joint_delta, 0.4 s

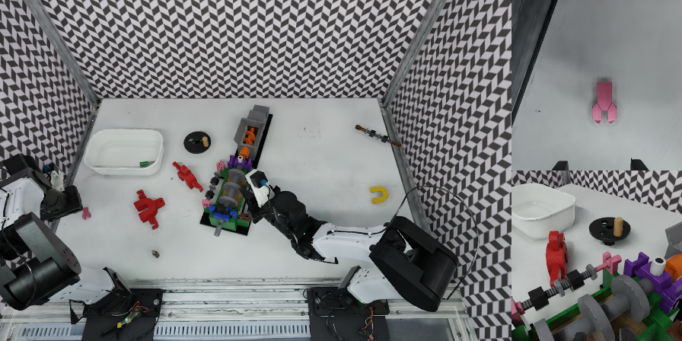R joints 49 79 23 42 9 2, 273 -25 140, 73 63 -26, 65 -76 0, 18. L joints 37 83 56 -48 3 12, 240 476 82, 24 11 -97, 41 -91 0, 36. Camera -119 -39 880, 52 -1 -85, -1 -100 1

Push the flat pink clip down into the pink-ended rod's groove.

R500500500500500500499 L484546438604500495506
